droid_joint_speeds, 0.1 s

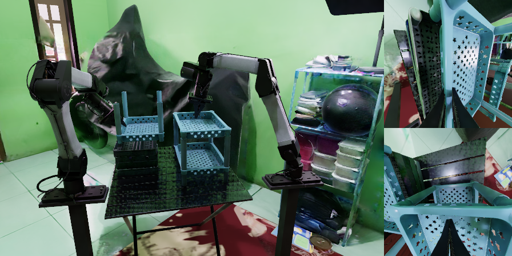R joints 55 114 120 -84 0 59, 242 -60 209, 12 18 -98, -8 -98 -19, 2. L joints -9 77 60 -52 36 -21, 273 257 168, 21 -62 -75, 1 -77 64, 12. Camera -832 102 504, 94 -13 -31, -13 -99 0

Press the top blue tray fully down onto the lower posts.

[0.00, 0.02, -0.25, 0.09, 0.01, 0.00, 0.99, 0.00, 0.00, 0.00, 0.00, 0.00, 0.00, 1.00]
